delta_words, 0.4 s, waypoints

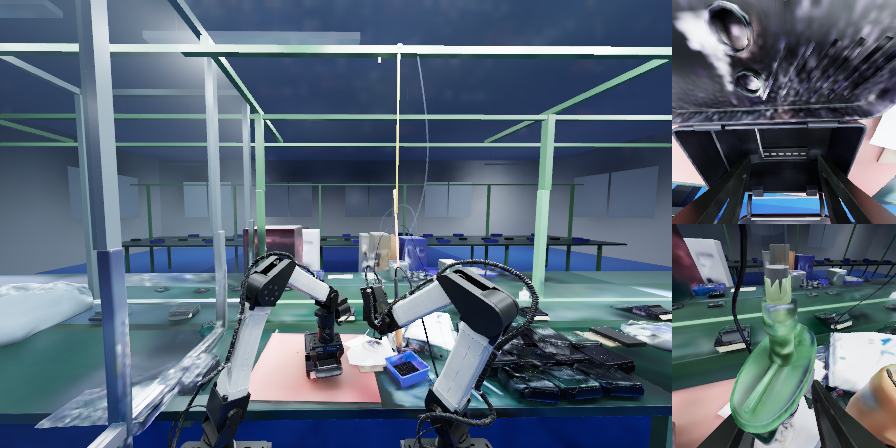R 165 375 770, 23 27 93, 97 -1 -24, 49. L -36 525 676, -1 100 1, 99 1 17, 68. Camera 562, 0 6 100, 100 0 0

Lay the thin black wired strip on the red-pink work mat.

R left 1 up 2 away 2 tipaway 0 open 1 L close 1
